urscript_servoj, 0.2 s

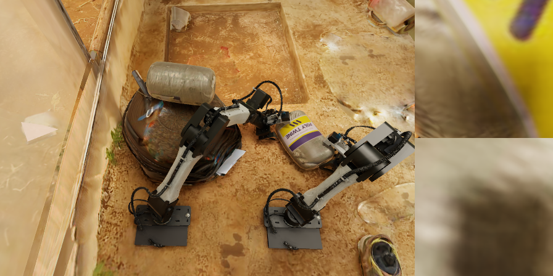R joints -56 113 67 -67 -32 -112, 215 -389 35, 26 57 -78, 78 -60 -18, 80. L joints -41 136 97 -16 34 45, 357 -209 22, -2 -73 -68, -99 9 -7, 79. Camera -195 48 957, 48 3 -88, 2 -100 -2
servoj([-0.9730, 1.9740, 1.1687, -1.1652, -0.5633, -1.9491]) # right
rq_move(37) # right
servoj([-0.7165, 2.3800, 1.6846, -0.2737, 0.5960, 0.7779]) # left
rq_move(41) # left

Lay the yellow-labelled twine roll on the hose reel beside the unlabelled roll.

servoj([-0.9687, 1.9772, 1.1508, -1.1556, -0.6067, -1.9521]) # right
rq_move(51) # right
servoj([-0.7353, 2.3886, 1.7125, -0.2980, 0.6403, 0.7779]) # left
rq_move(57) # left
